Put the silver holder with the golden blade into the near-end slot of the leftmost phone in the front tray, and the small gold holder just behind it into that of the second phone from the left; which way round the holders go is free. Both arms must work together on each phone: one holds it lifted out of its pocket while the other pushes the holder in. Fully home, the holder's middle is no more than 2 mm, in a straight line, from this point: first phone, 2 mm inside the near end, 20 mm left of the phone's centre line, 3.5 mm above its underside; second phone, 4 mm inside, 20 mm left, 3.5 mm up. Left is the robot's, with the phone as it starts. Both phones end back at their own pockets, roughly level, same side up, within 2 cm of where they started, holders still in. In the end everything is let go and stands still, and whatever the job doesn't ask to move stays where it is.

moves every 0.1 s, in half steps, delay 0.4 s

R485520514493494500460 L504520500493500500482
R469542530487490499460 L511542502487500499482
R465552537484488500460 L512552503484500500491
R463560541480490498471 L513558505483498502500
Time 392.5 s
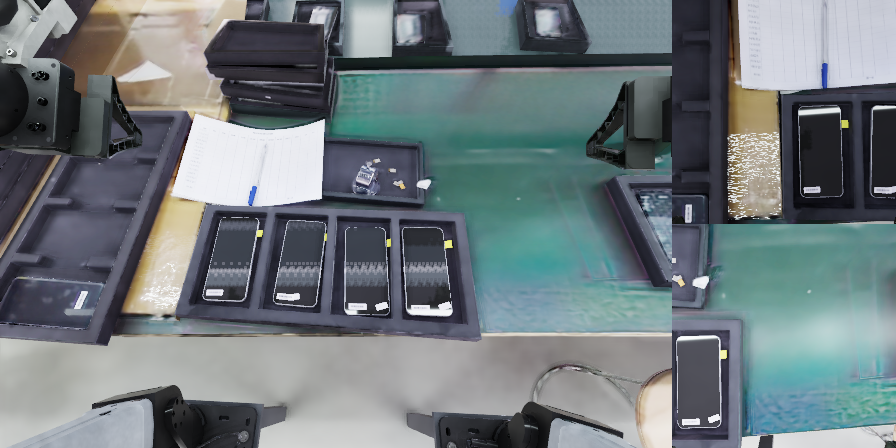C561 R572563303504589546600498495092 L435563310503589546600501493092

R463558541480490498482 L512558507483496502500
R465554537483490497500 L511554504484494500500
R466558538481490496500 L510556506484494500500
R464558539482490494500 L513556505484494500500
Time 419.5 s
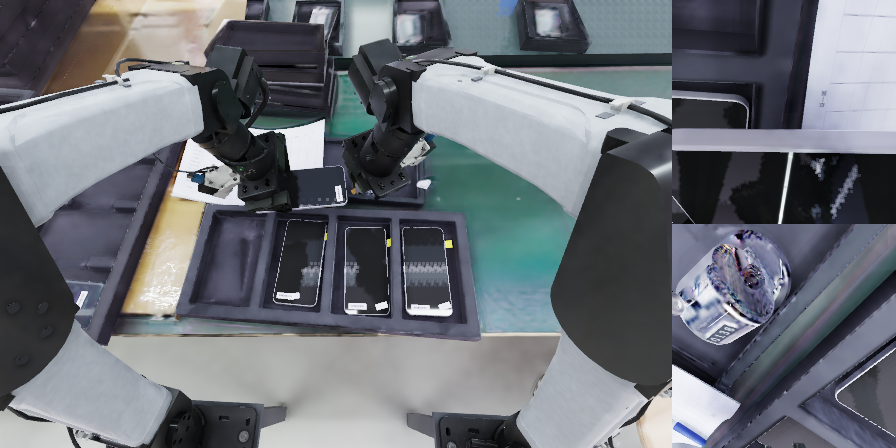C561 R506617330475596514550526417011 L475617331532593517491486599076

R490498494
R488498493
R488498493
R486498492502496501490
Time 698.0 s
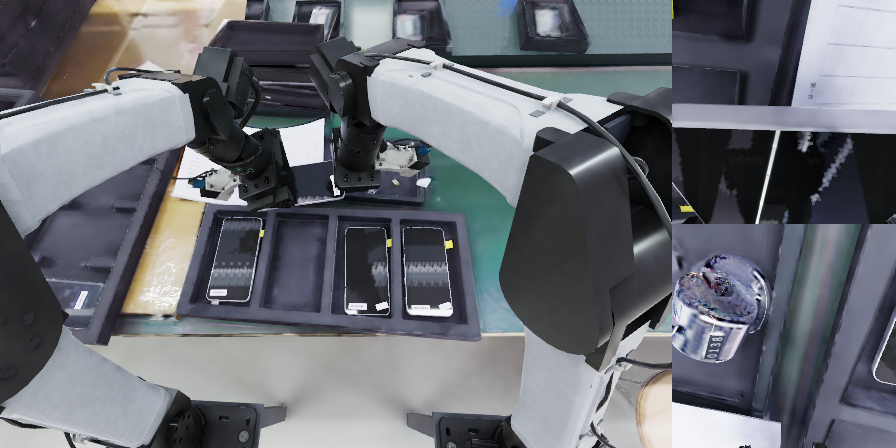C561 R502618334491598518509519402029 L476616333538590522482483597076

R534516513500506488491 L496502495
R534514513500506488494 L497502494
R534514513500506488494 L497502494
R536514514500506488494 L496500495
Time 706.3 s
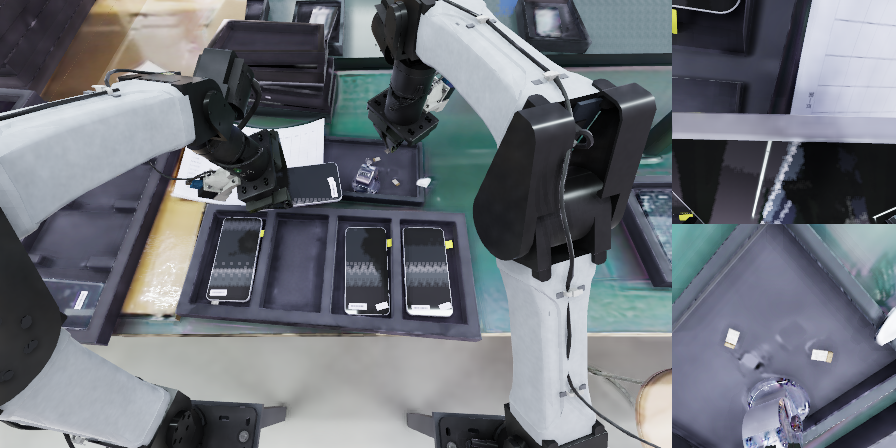C561 R523617353497600510565509425007 L475617333535591523482482597076

R514514508496512502494
R511514504496516502494
R511514504499520502494
R510518503499524502494
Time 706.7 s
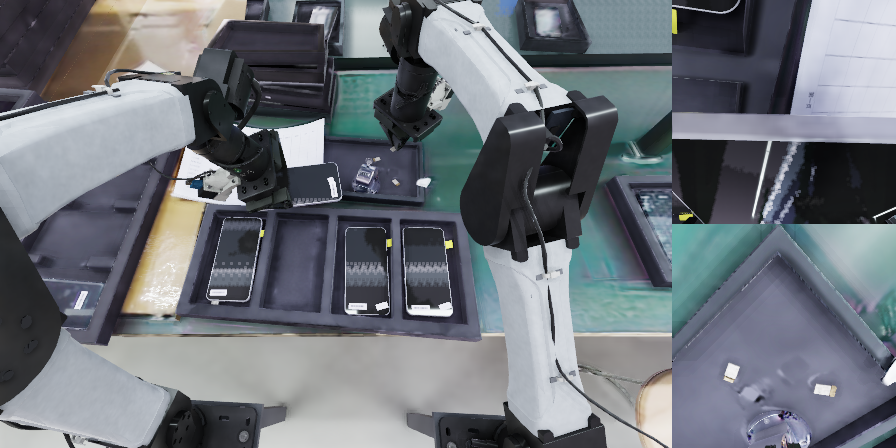C561 R526620357498600507565507424007 L475617333535591523482482597076

R512522500497526501494
R513524494495524501494
R513518494496518500494
R514512492496512500494
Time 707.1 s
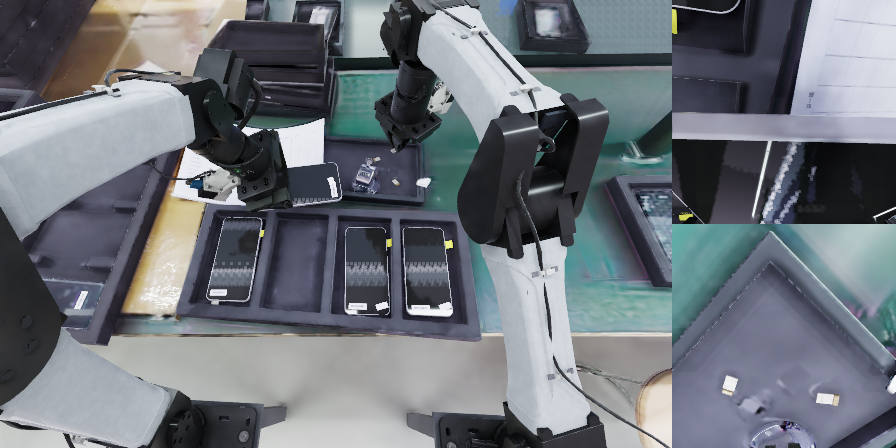C561 R526622358498600508560507421007 L475617333535591523482482597076

R513506494496510500494
R513504494496508500494
R512504495497506501494
R513504498497506501494
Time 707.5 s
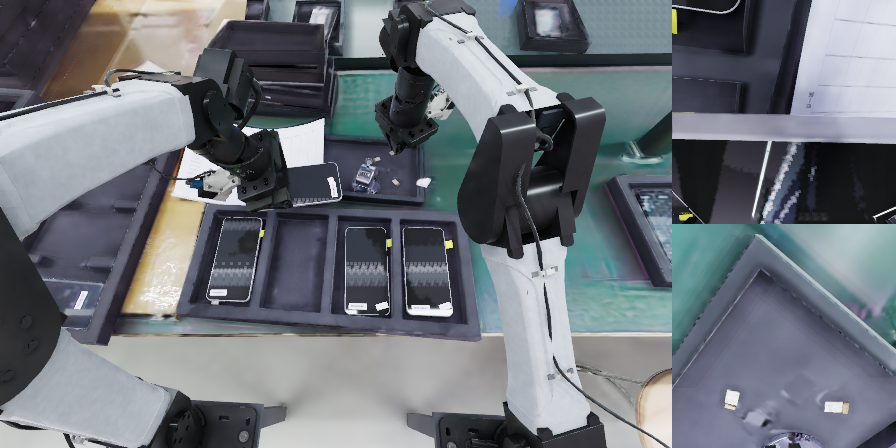C561 R526624358498600507555507416007 L475617333535591523482482597076

R512504495496506500494
R507502495
hold
hold
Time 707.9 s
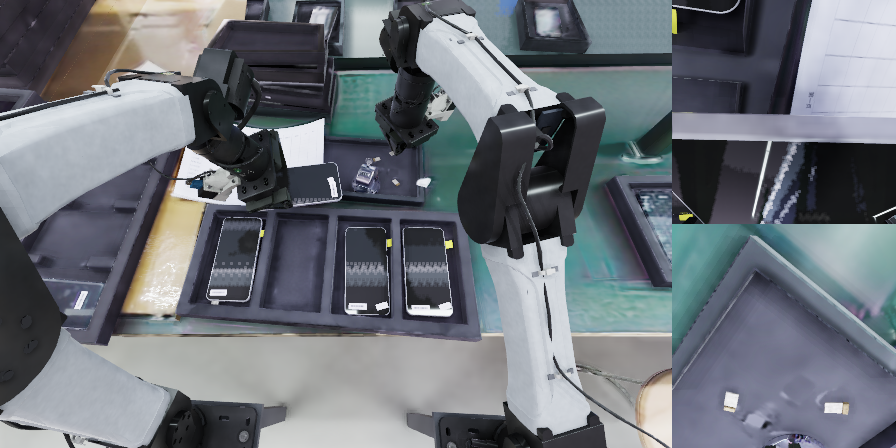C561 R527625358498600506553506416007 L475617333535591523482482597076

hold
R498508499
R498516499
R499524497496498500494
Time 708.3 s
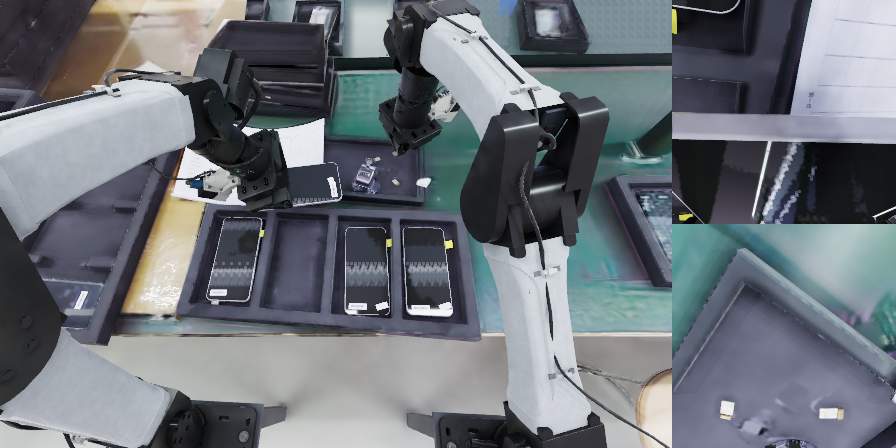C561 R528625358499600506551506414007 L475617333535591523482482597076

R499526497494498499494
R498528499
R496528502496498500494
R497522501
R498522503
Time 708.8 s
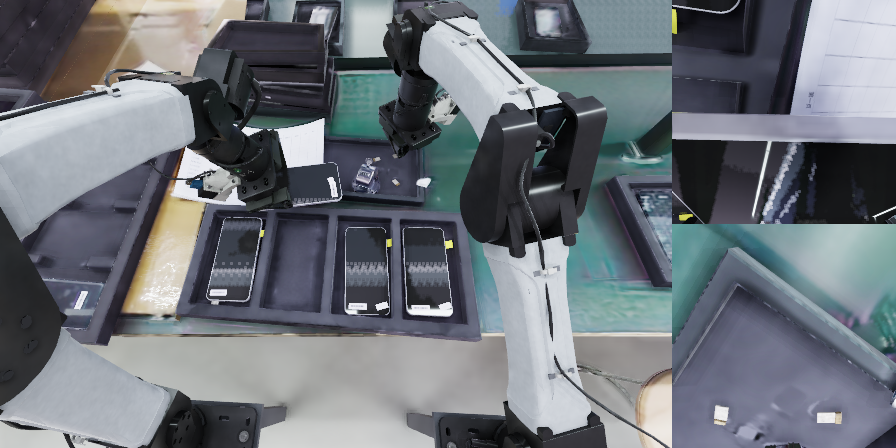C561 R528627357499600504551504414007 L475617333535591523482482597076

R498520503497498501494
R498524499
R497524501
R498516503
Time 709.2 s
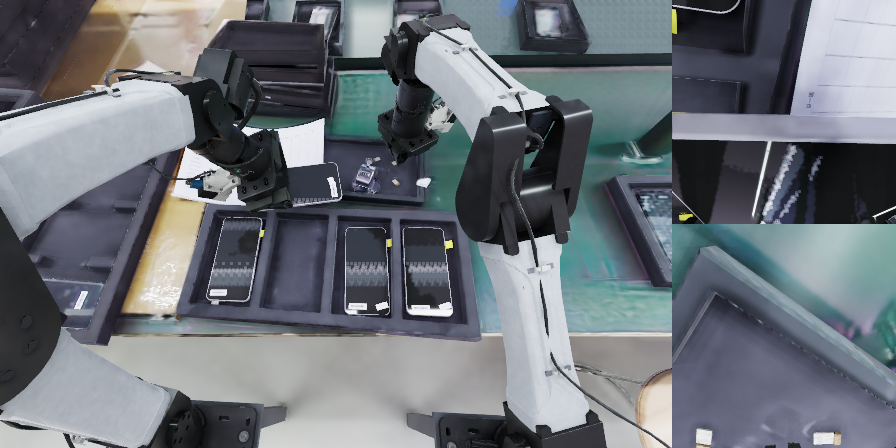C561 R528631357499600502551502414007 L475617333535591523482482597076

R497516501497498501494
R497518501
R497520501
R497510505
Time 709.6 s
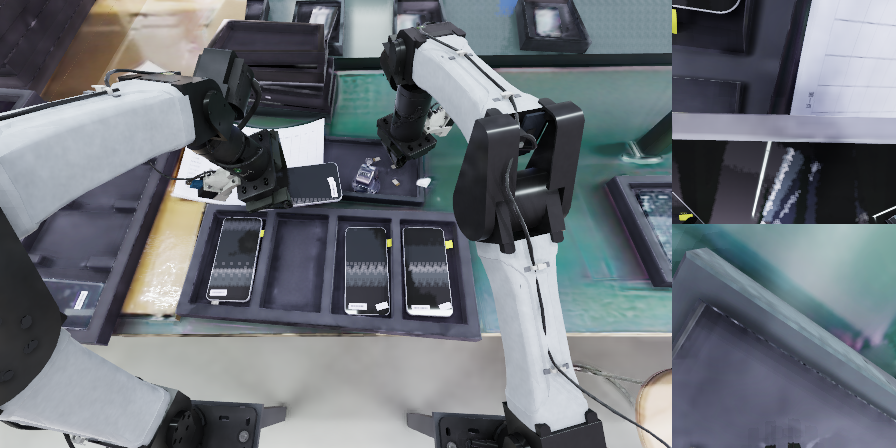C561 R528634357500600500551500414007 L475617333535591523482482597076

R497500505
R497500505502498501514
R497500505502498501513
R497500505502498501510
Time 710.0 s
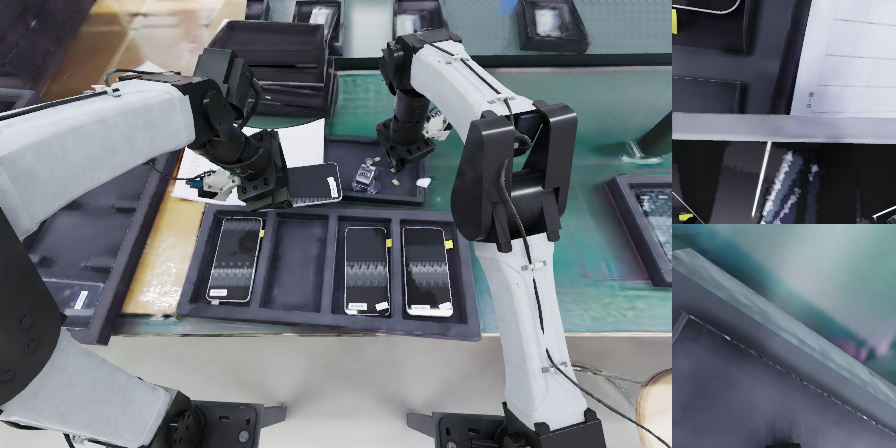C561 R528636356500600498551498414007 L475617333535591523482482597076

R497500505
R497498505
R498498503
R498498503
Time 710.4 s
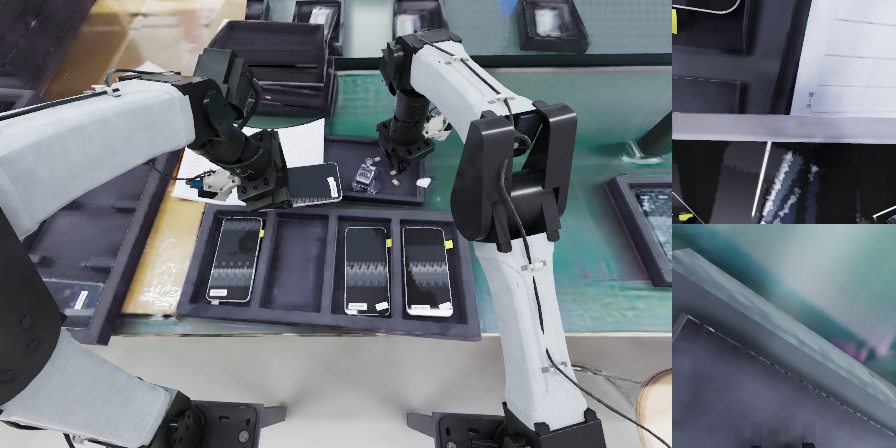C561 R528636356500600498551498414019 L475617333535591523482482597076

R497498501
hold
hold
hold
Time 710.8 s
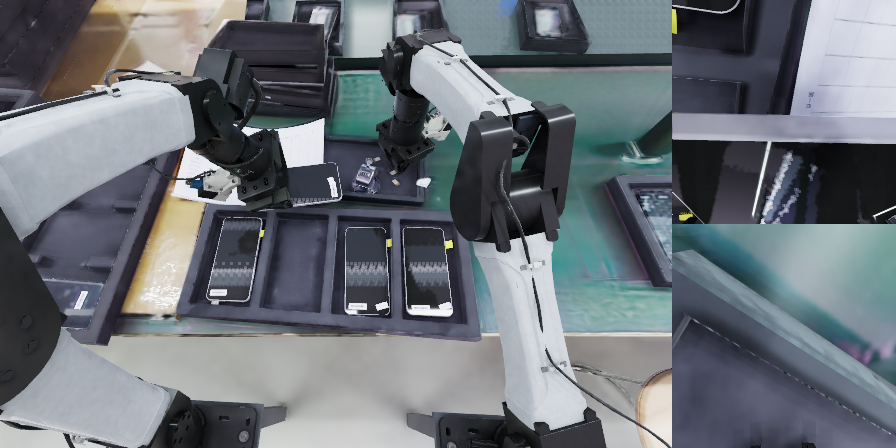C561 R528637357500600499552499414019 L475617333535591523482482597076

R498490499
R498480499502500501500
R499466502506500501500
R497454501508500502500
R499438497511500502505
R501420498512500503505
R501424498512500503500
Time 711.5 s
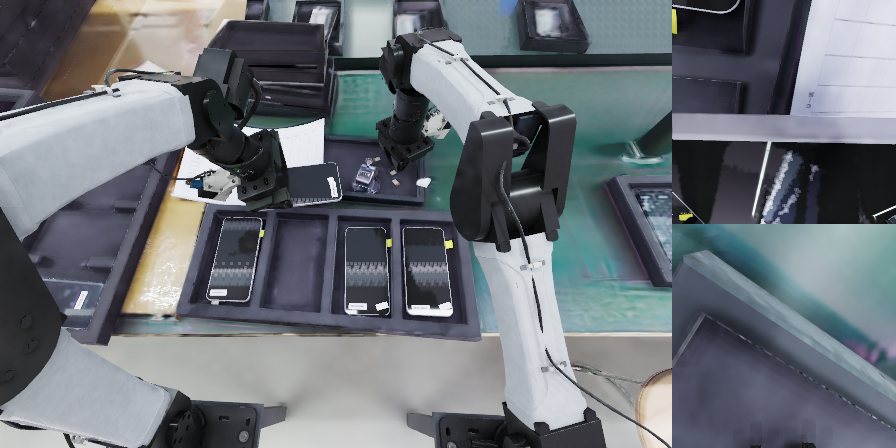C561 R528636357500600500552500414019 L475617333535591523482482597076

R501440498509500501500
R500460496
R500468496
R501468498
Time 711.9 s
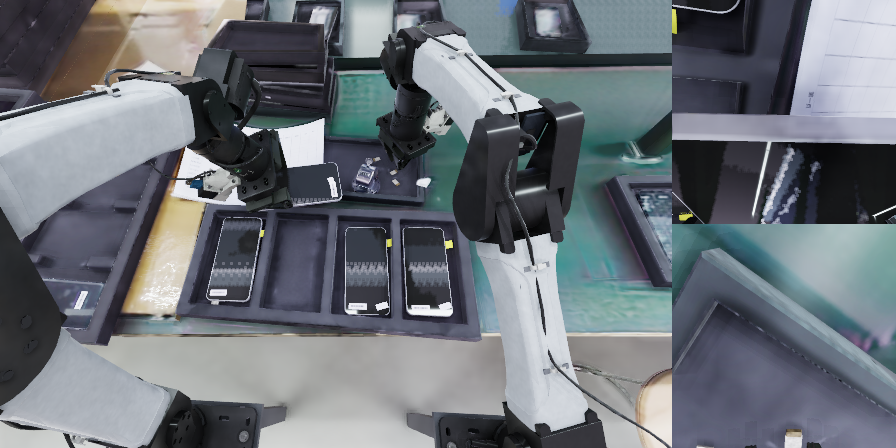C561 R528631358499600503552503414024 L475617333535591523482482597076

R501468498
R500470500506500501500
R499472502506500501500
R501482498
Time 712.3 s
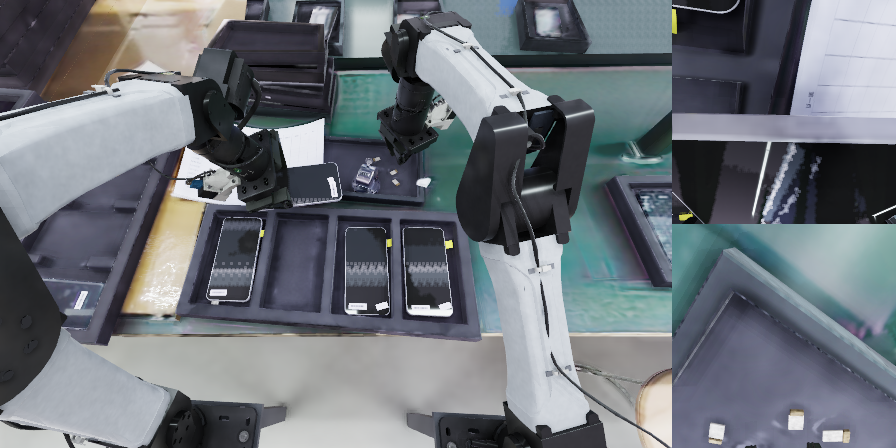C561 R528630357499600503552503414024 L475617333535591523482482597076

R501500494
R503512495
R501514494
R502512497
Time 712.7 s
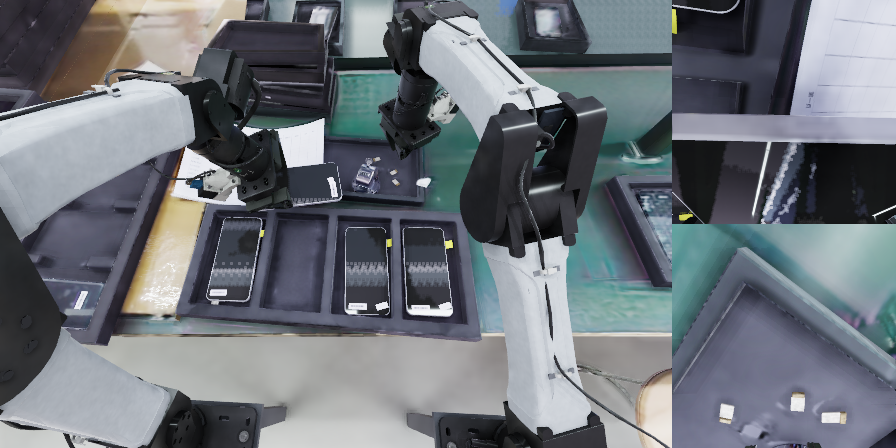C561 R528624358498600507552507415024 L475617333535591523482482597076

R502510497
R501508498
R501508498
R500506500
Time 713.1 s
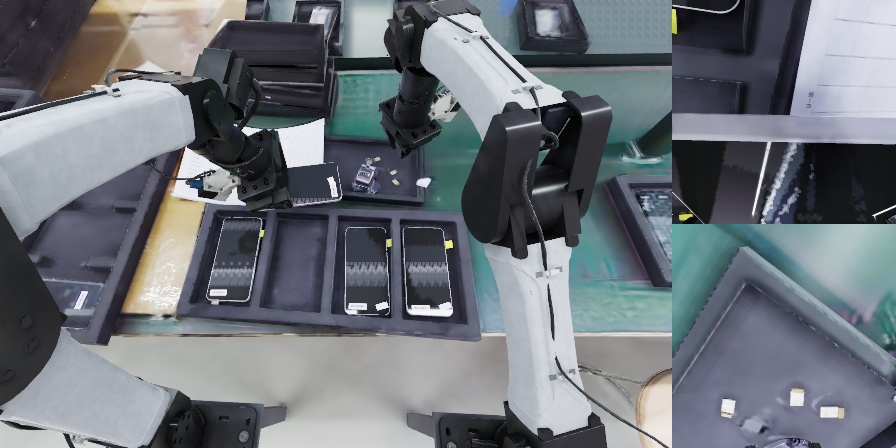C561 R528625357498600506552506415024 L475617333535591523482482597076

R500506500
R500504500
R500504500
R500504500
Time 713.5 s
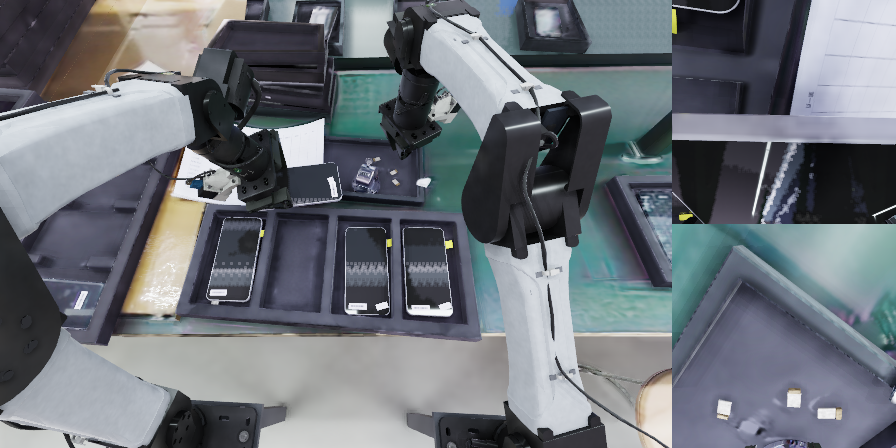C561 R528625357498600506552506415024 L475617333535591523482482597076

R499504502
R500504500
R500504500
R500504500
R499510497
R498516496496502500500
R498524492494502499500
R497528494494504499500
R498534492492504498500
R499540490489506498500
R500542493489506498500
R499540495492506498500
R498534499494504499500
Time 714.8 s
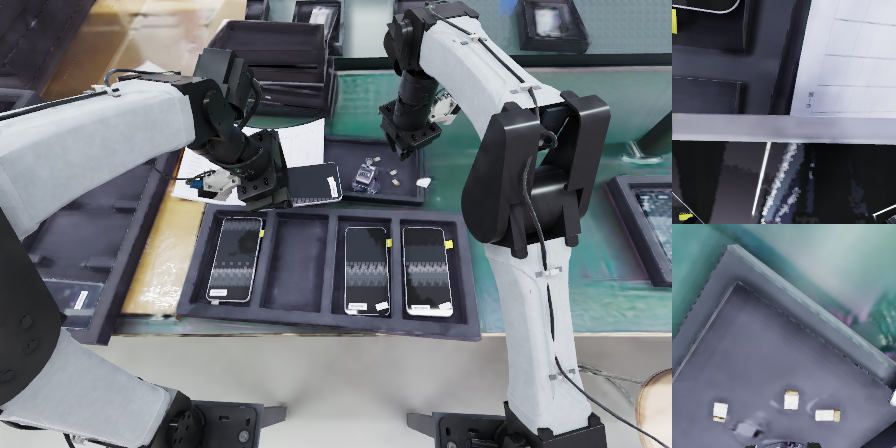C561 R528626357498600505552505414024 L475617333535591523482482597076

R498528499
R498530499
R498530499496504500500
R498526496
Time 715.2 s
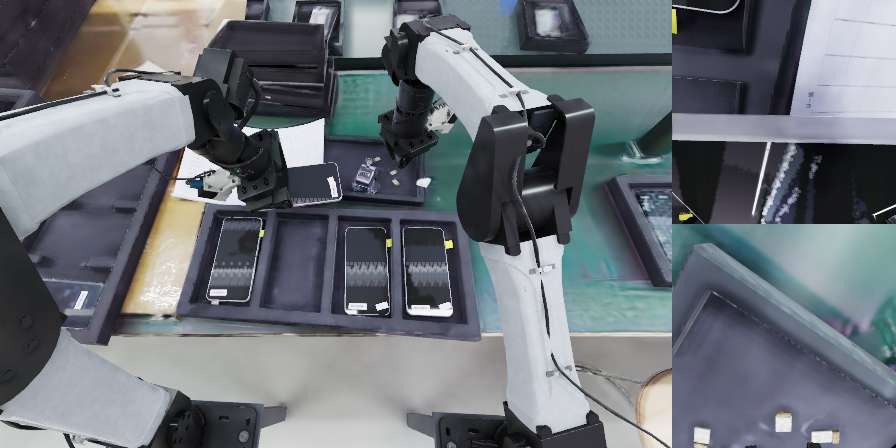C561 R528631356499600501551501414024 L475617333535591523482482597076

R498526496
R498526499
R498528499496502500500
R499534495494502499500
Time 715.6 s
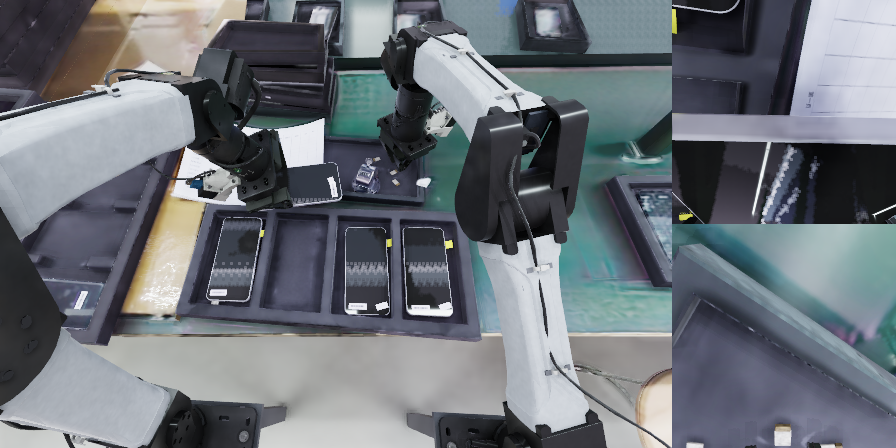C561 R528634356500600499551500414024 L475617333535591523482482597076

R499532495494502499500
R499522497
R498516499
R498514499
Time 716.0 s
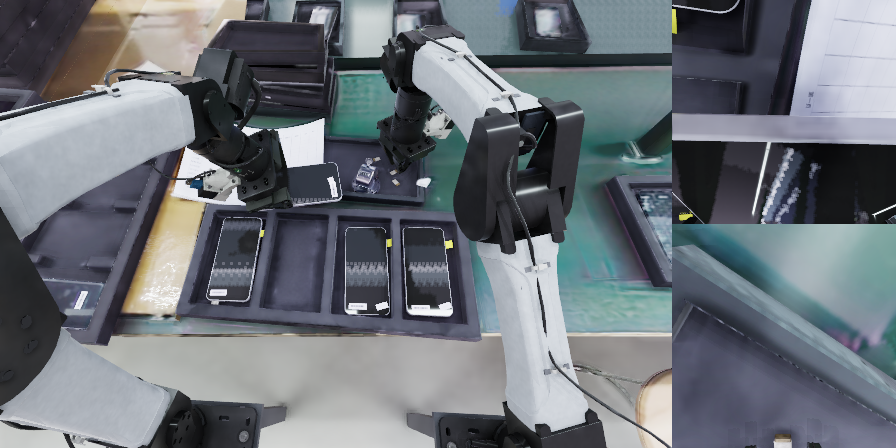C561 R528636356500600498550498414024 L475617333535591523482482597076

R498514499
R498514499
R498512499
R498512499
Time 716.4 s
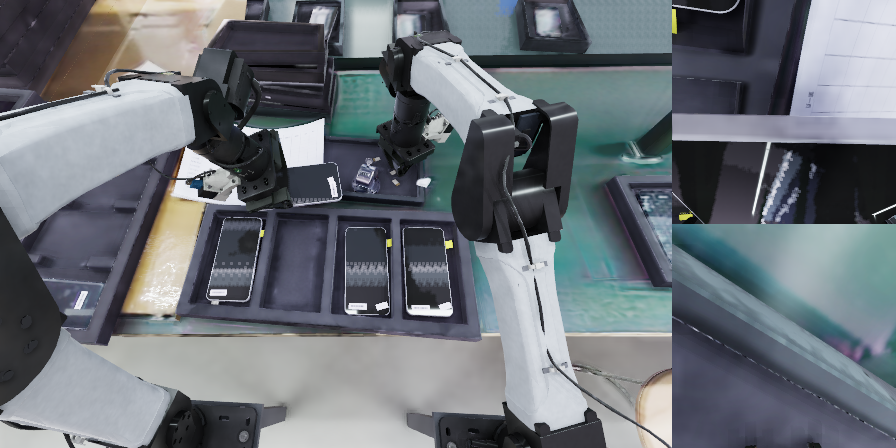C561 R528637355500600497550498414024 L475617333535591523482482597076

R498512499
R498512499
R498512499
R498512499498500499484
R498512499498500499484
R500512496497500498493
R502512492
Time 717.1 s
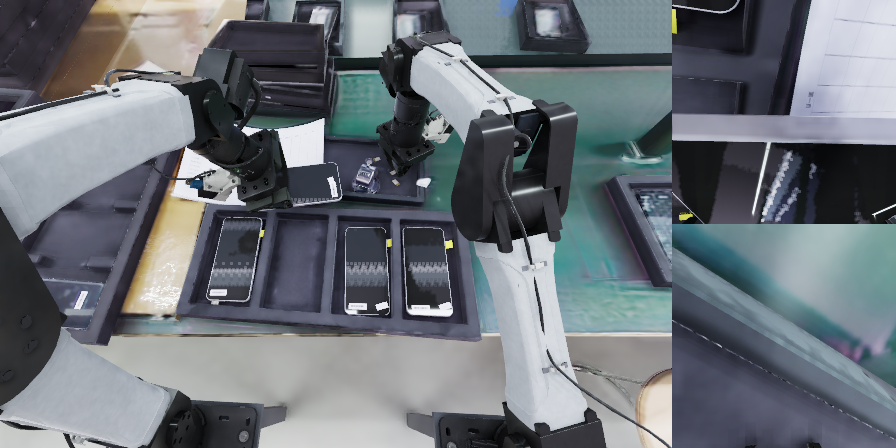C561 R528637355500600497550498413024 L475617333535591523482482597076

R502510492
R502510492
R502510492497500498493
R502510492495500497493
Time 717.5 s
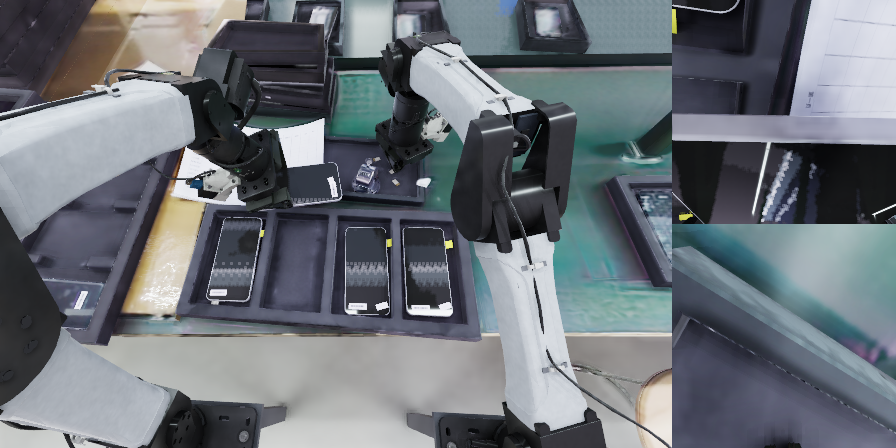C561 R528637357499600499549500413007 L475617333535591523482482597076

R502510492495500497494
R501510494
R502510492
R502510492
R502510492
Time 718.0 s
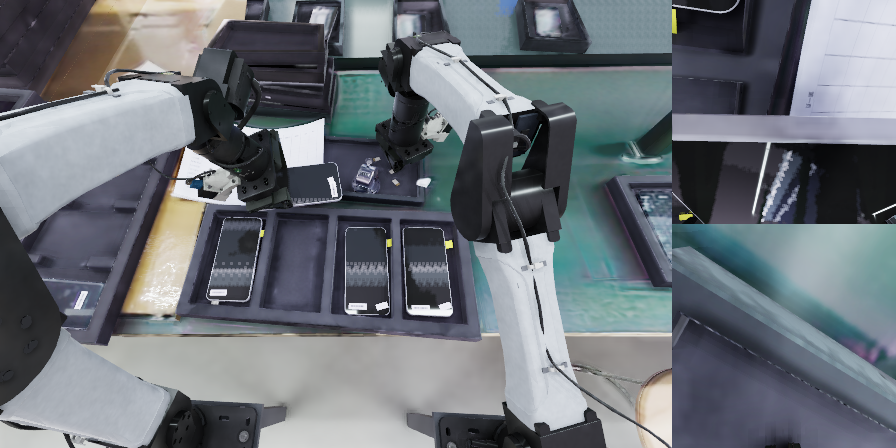C561 R528637357499600499549499413007 L475617333535591523482482597076

R502510492
R502510492
R502510492
R502510492
R502510492
R502510492
R500500496498500499494
R501490498500500500494
R501482498503500499494 L512500491497508494490
R501472498 L522500483496516486490
R499442495505500499494 L522500483496514486490
R493414492506498497494 L515502486496510491490
R491398499513498498494 L510506487496506495490
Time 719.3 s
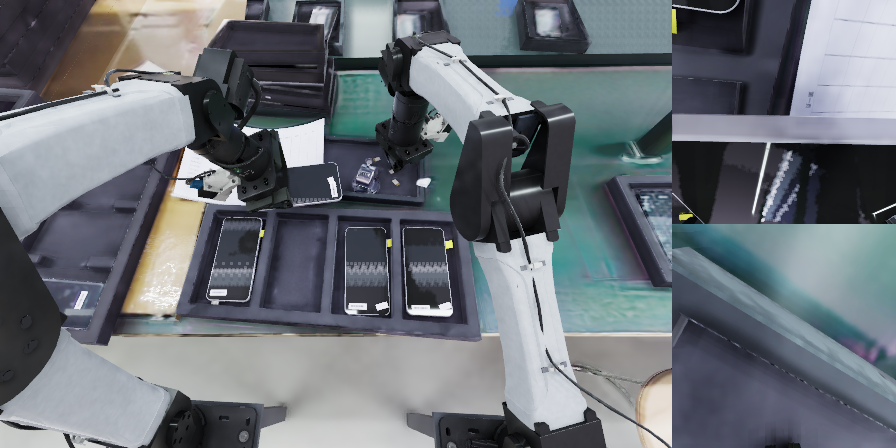C561 R528637357499600499549499413007 L475617333536590523482482597076

R477380503523498500494 L504506489497504498490
R471376490527498502494 L502506489
R474374485527498502494 L502506489
R467372474530498504494 L502508489
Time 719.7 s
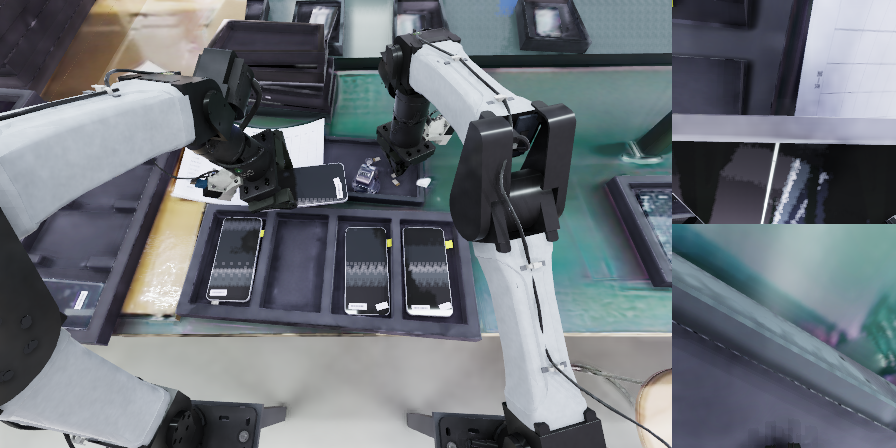C561 R528634353501600494549495413007 L477616332541589521486483598076

R464384463532500505494 L501506491
R464400454527500506494 L500506493
R460404449527500506494 L500508493
R461410447528502507494 L500506496
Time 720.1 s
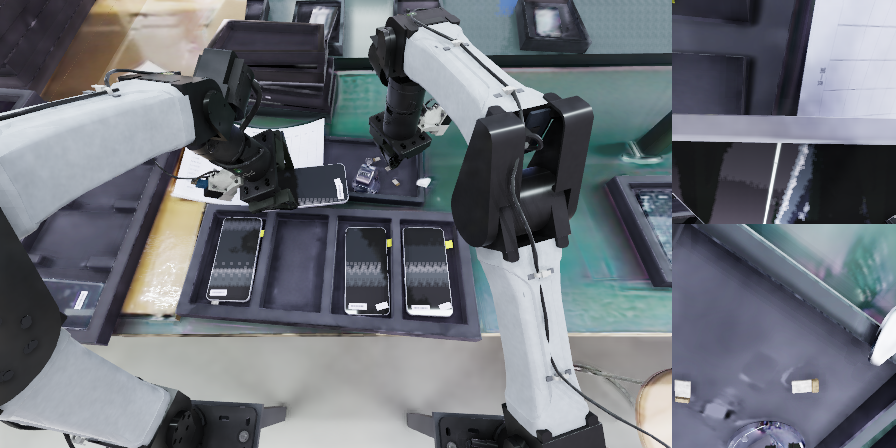C561 R523624350500600501550501413007 L478616332542588521487483598076

R461416447526502508494 L499504497
R474424462522502506494
R480432470520504505494
R487442471519504504494
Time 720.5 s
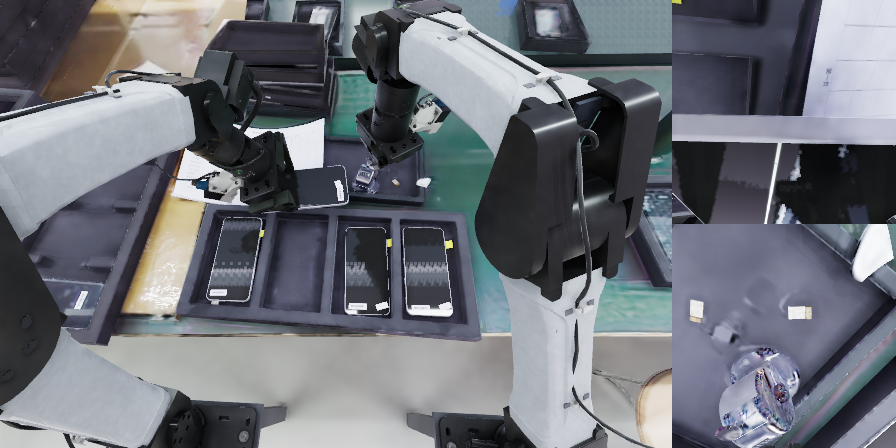C561 R515617342497599510551510414007 L478617331542589519487485598076

R487444471519502504494
R486440476518500506494
R490440481518502506494
R493442484518502506494
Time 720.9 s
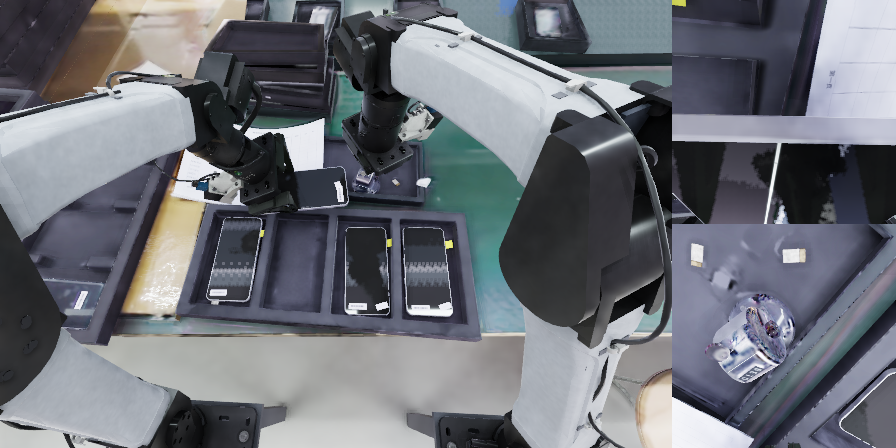C561 R510614336496599515550515415007 L478617331542589519487485598076

R493444484516500505494
R493444484517500503494
R493446484517500503494
R495446488516500505494
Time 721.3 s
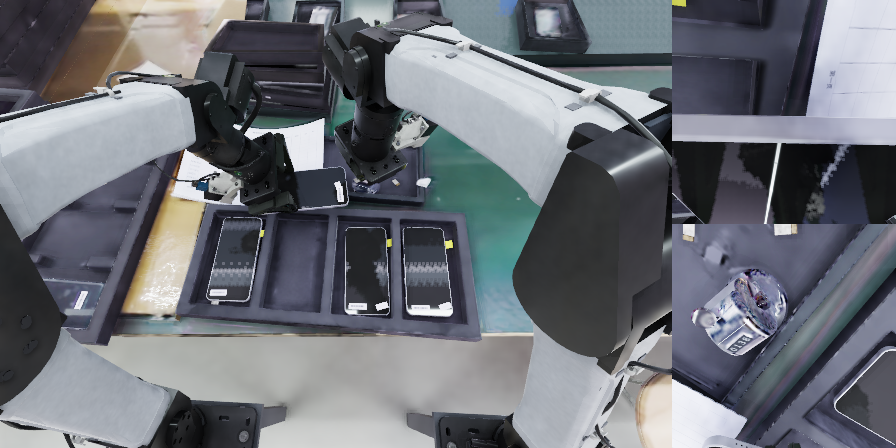C561 R508612333494598517550518415007 L478617331542589519487485598076

R500446493516500505494
R502448497514500504494
R505450496514500504494
R504450498514500504494
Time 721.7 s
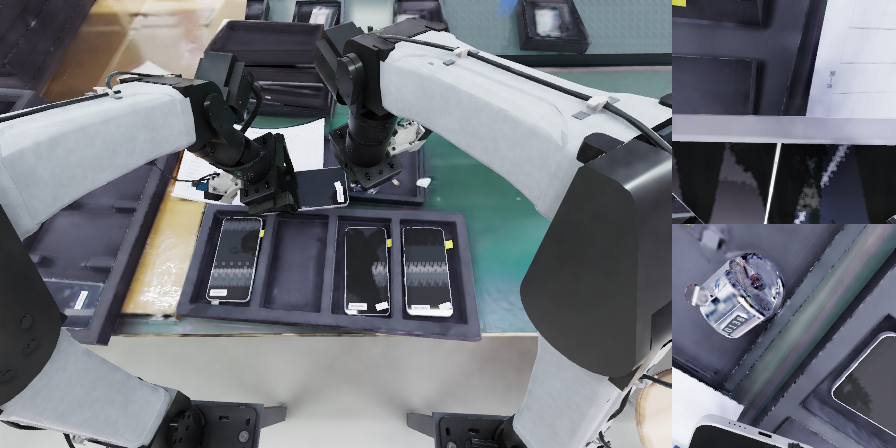C561 R506612331494598518550519415007 L478617331542589519487485598076

R504450498514500504494
R504448498514500504494
R503454499512500503494
R501468498508500502494
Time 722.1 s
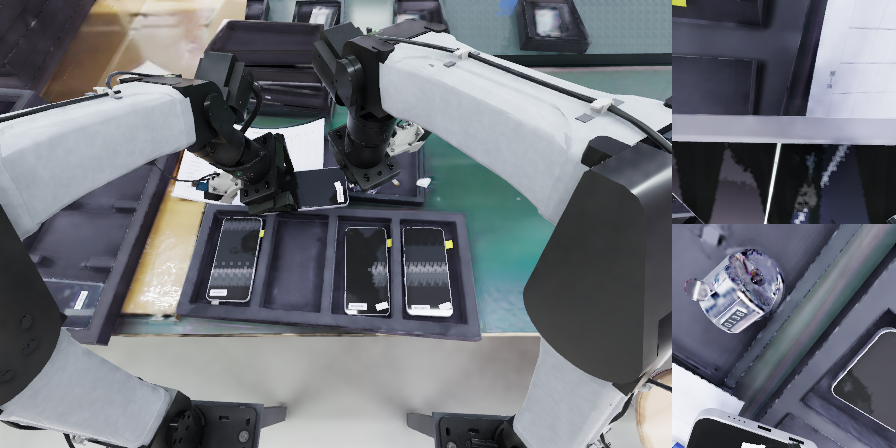C561 R506611330494598518549519415007 L478617331542589519487485598076

R501486498
hold
hold
hold
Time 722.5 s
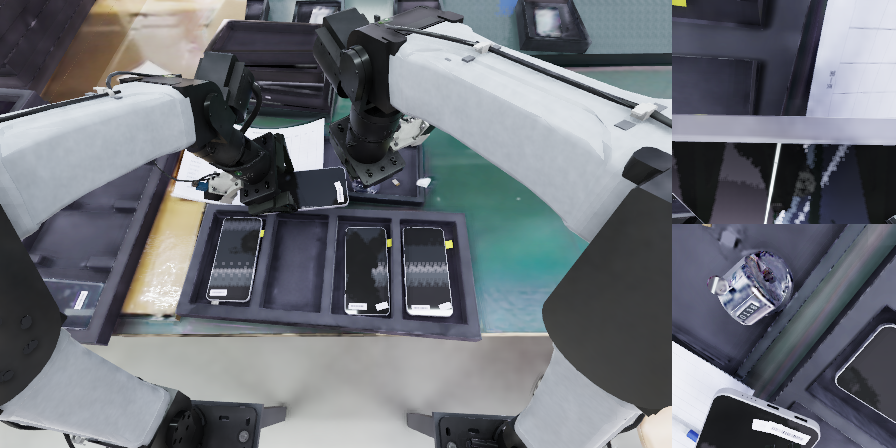C561 R506605330493597524549525416007 L478617331542589519487485598076

R504520500495498497494
R508538502490498494494
R510546503488498493494
R510556503486498492494
R508560502484498491494
R508556502486498492494
R508552502488498493494
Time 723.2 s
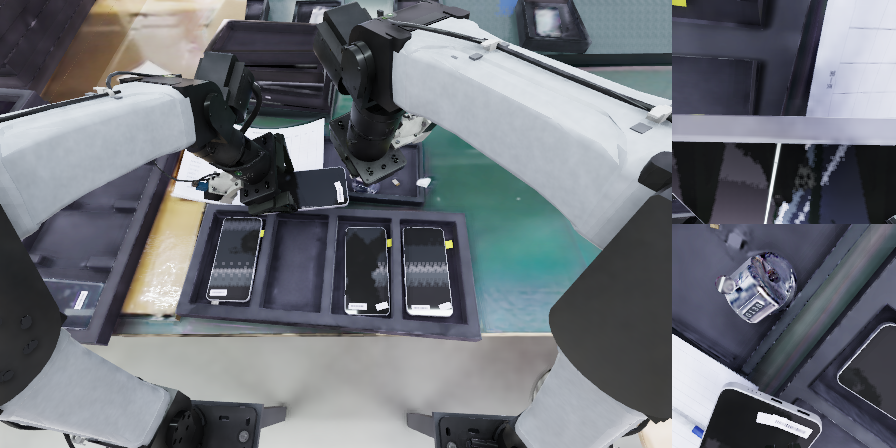C561 R506606330493597524549524416007 L478617331542589519487485598076

R508546502488498493494
R504546500490498494494
R503548499490498494494
R503544499490498494494
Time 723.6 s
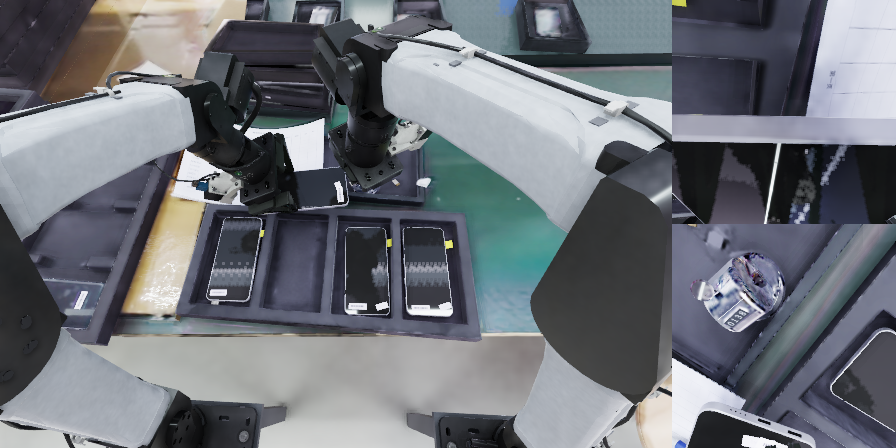C561 R506611330495598520550520415007 L478617331542589519487485598076

R503540502491498495494
R502538501491498495494
R502532501493498496494
R503530502493498496494
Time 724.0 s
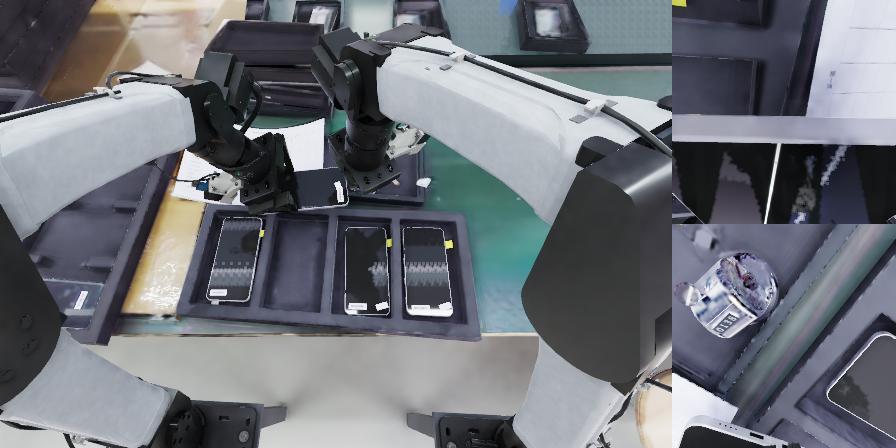C561 R506613330496598518550517415007 L478617331542589519487485598076

R503530502493498496494
R502530501493498496494
R502524501495498497494
R501512503
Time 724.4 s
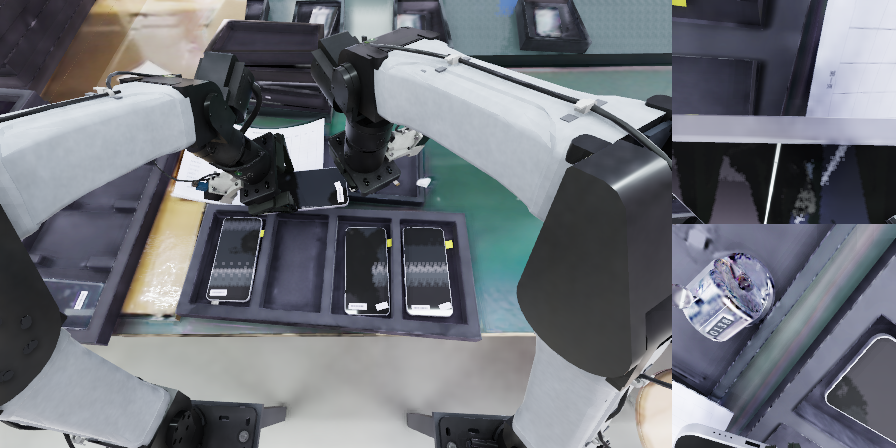C561 R506614330497598517550516415007 L478617331542589519487485598076

R501502503
hold
hold
R497500501
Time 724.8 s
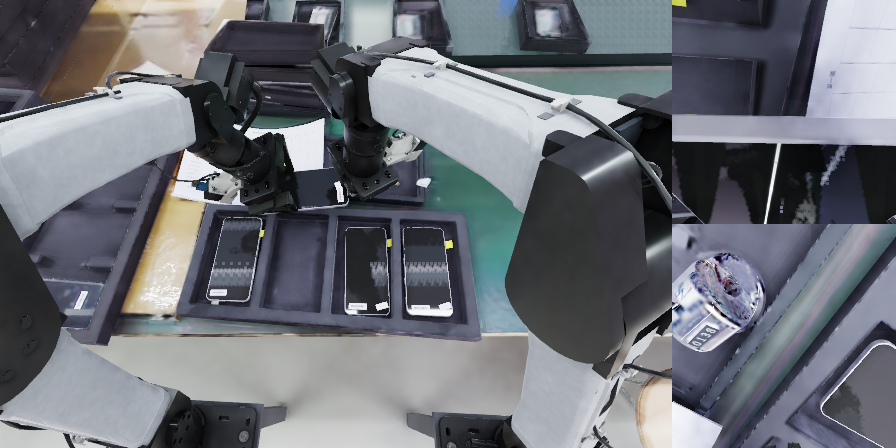C561 R506618330498599514551513415007 L478617331542589519487485598076

R494502499
R492502498500498500494
R493500496
R491500495
R490500494
R488500493
R488498493500496500494
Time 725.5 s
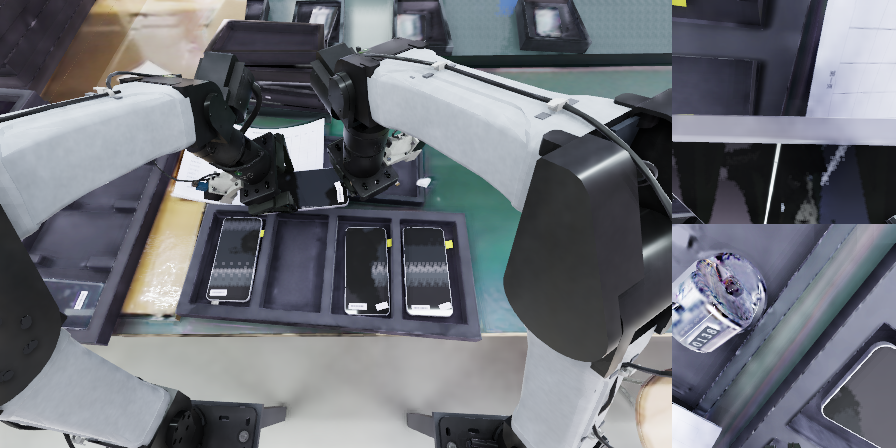C561 R506618330498599514551513415007 L478617331542589519487485598076

R488498493
R488498493
R486498492
R484498491
R483498490499496502494
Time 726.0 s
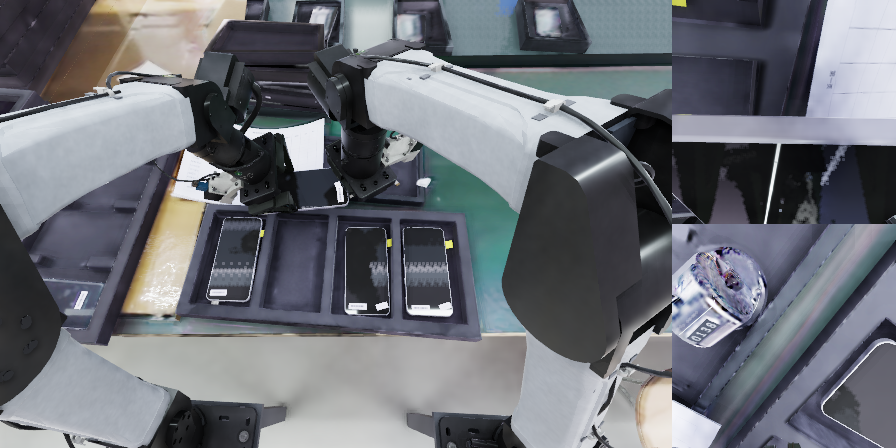C561 R505618329498599514552513416007 L478617331542589519487485598076

R481498489
R479498488
R478498487498494503494
R476498486498494503494
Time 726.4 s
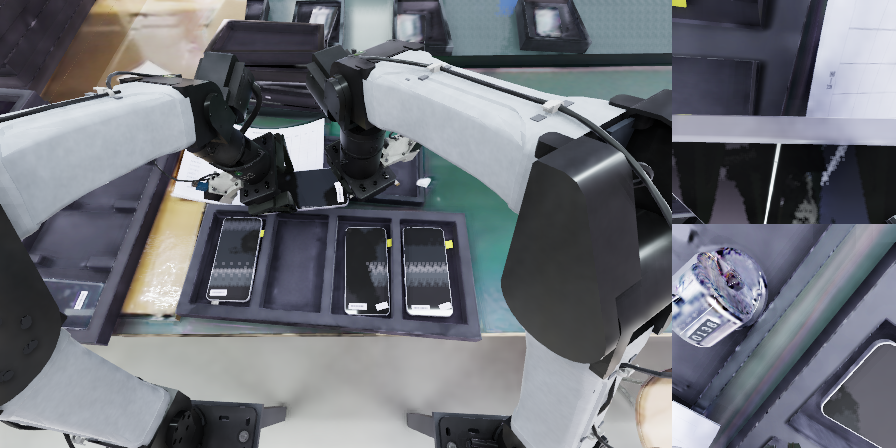C561 R505618329499599515552513416007 L478617331542589519487485598076

R500500500500500500494
hold
hold
hold
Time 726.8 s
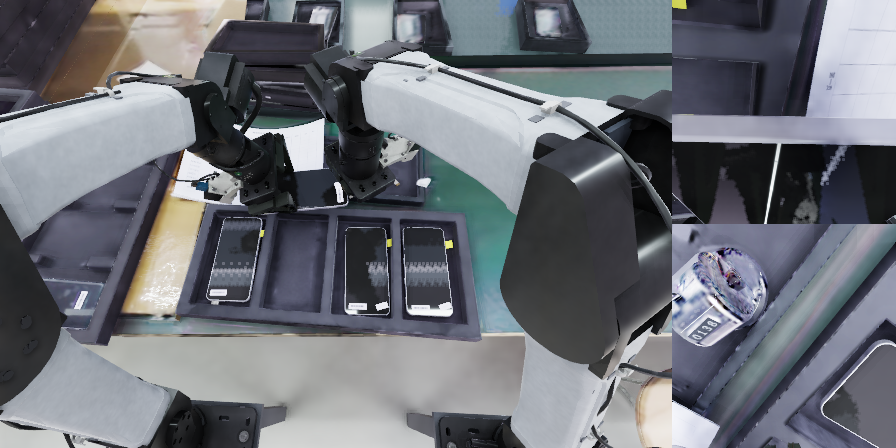C561 R505618329500599515553513416007 L477617331542589519487485598076

R497494498
R497488498502500504494
R496484500
R494484499
R494482499503500506494
R494480499503500506494
R492478498503500506494
R492476498503500506494
R492474498505500507494
R492470498505500507494
R492470498505500507494
R492466498507500508494
R492464498507500508494
R492462498507500508494
R492460498507500508494
R491458499508500509494
R491456499508500509494
R491454499508500509494
R491452499510500510494
R491450499510500510494
R491448499510500510494
R492450498510500510494
R492452498510500510494
R492450498510500510494
R500500500500500500494
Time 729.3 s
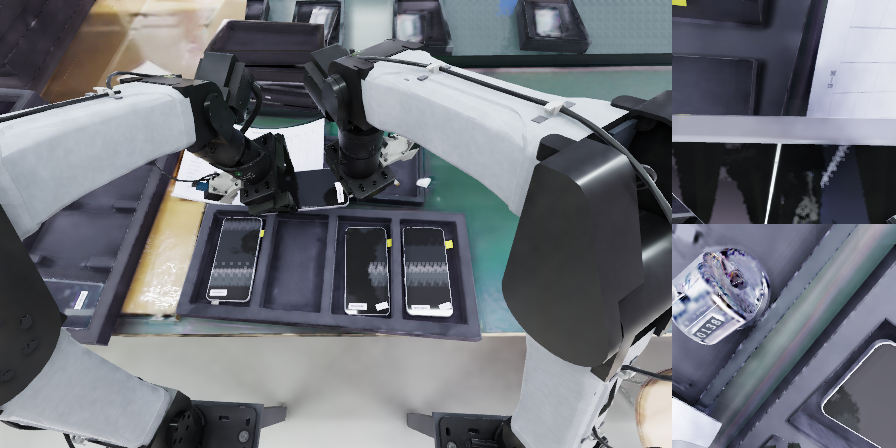C561 R505617329500599516553513416007 L478617331543588519487485598076

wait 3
R495498504501500503494
R492498507504500505494
R487496511505500507494
R484496512504500509494 L500500500
R483494513506500510494
R481492517508500509494
R480490518508500509494 L505498496
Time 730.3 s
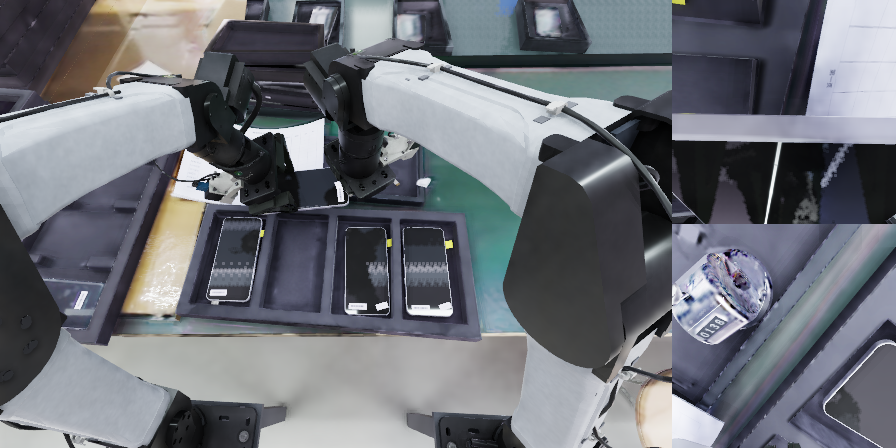C561 R505617330500599517553515416007 L478617331542589520487484598076

R482490519508500509494 L507498495499506497490
R480488523510500510494 L507498495498506496490
R479484525512500511494 L509496496500506496490
R500500500500500500494 L500500500500500500490
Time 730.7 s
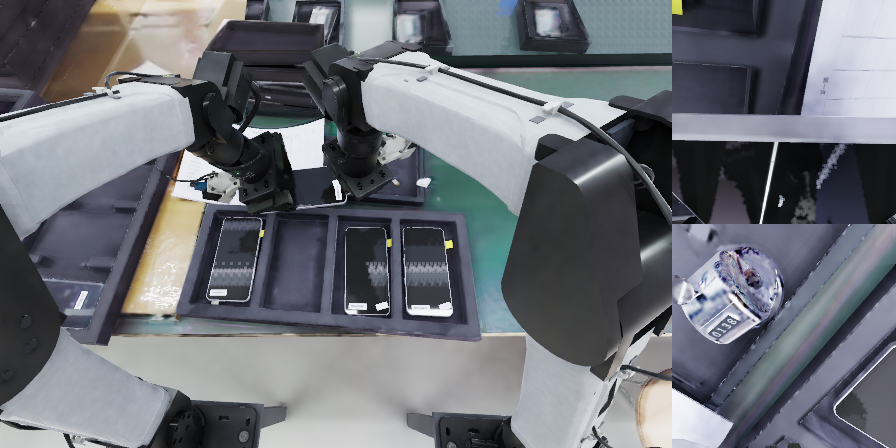C561 R504618331498598518553516417007 L477617332541589521485484598076

R500500500 L500500500
hold
hold
R497496505
